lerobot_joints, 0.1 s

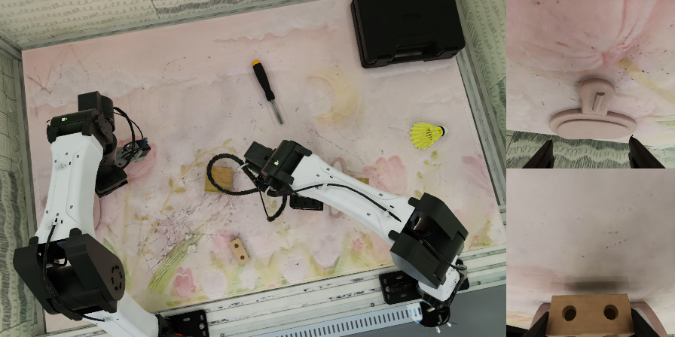R joints 45 124 96 -82 12 -28, 257 -98 35, -11 -39 -91, 97 -26 0, 59. L joints 1 123 99 -77 -25 62, 367 387 56, -20 42 -88, -89 -45 -1, 60. Camera 216 59 832, 14 -3 -99, -19 -98 0
{"right_j1.pos": 45.1, "right_j2.pos": 124.1, "right_j3.pos": 95.6, "right_j4.pos": -81.5, "right_j5.pos": 12.2, "right_j6.pos": -27.7, "right_grip.pos": 65, "left_j1.pos": 1.1, "left_j2.pos": 122.9, "left_j3.pos": 98.7, "left_j4.pos": -76.9, "left_j5.pos": -25.1, "left_j6.pos": 61.8, "left_grip.pos": 66}

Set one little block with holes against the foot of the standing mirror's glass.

{"right_j1.pos": 44.6, "right_j2.pos": 123.0, "right_j3.pos": 93.4, "right_j4.pos": -79.7, "right_j5.pos": 12.2, "right_j6.pos": -28.0, "right_grip.pos": 21, "left_j1.pos": 1.1, "left_j2.pos": 123.1, "left_j3.pos": 98.3, "left_j4.pos": -76.2, "left_j5.pos": -25.0, "left_j6.pos": 61.9, "left_grip.pos": 66}
